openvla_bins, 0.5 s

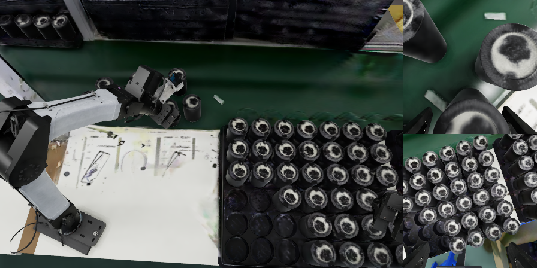R 372 146 477, 18 -5 98, 93 34 -16, 95. L -106 -82 854, 39 1 92, 70 65 -30, 84. Camera 801, 0 -41 -91

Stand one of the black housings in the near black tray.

128 128 128 128 128 128 255 129 127 127 129 128 128 52
